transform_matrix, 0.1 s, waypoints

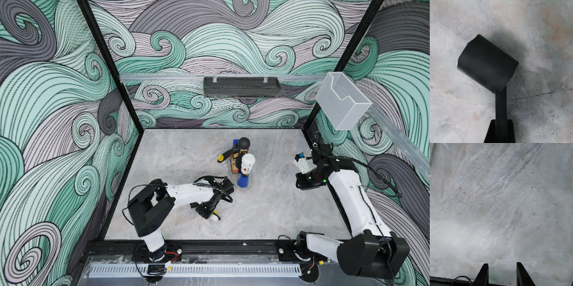R 228 -316 168, 24 4 -97, 17 -99 0, 25. L 169 108 29, 5 18 -98, 84 -55 -6, 8. Camera -138 68 869, 66 -1 -75, 0 -100 0
right matrix: 0.957 0.169 0.236 0.228 0.164 -0.986 0.039 -0.316 0.239 0.001 -0.971 0.168; gripper: 0.025
left matrix: 0.547 0.836 0.053 0.169 0.818 -0.546 0.182 0.108 0.181 -0.056 -0.982 0.029; gripper: 0.008

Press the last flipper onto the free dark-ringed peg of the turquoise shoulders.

right matrix: 0.955 0.179 0.237 0.228 0.174 -0.984 0.039 -0.316 0.240 0.004 -0.971 0.168
left matrix: 0.575 0.815 0.068 0.169 0.804 -0.578 0.141 0.104 0.154 -0.026 -0.988 0.055; gripper: 0.000
